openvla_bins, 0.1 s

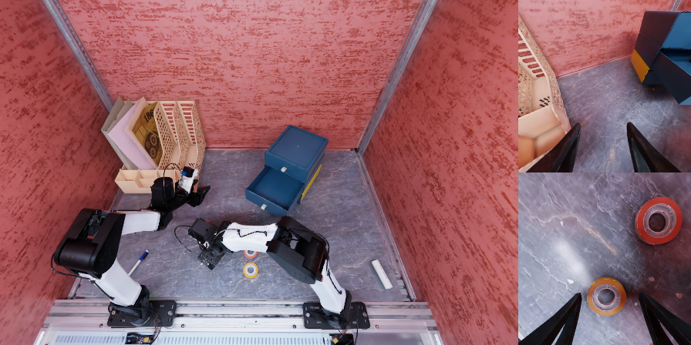R -165 294 868, -27 46 85, 53 -66 53, 75. L -230 51 935, 51 -37 78, 84 41 -35, 59. Camera 881, 0 -64 -77

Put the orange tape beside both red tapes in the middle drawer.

128 129 130 128 128 128 219 128 128 128 128 128 128 173
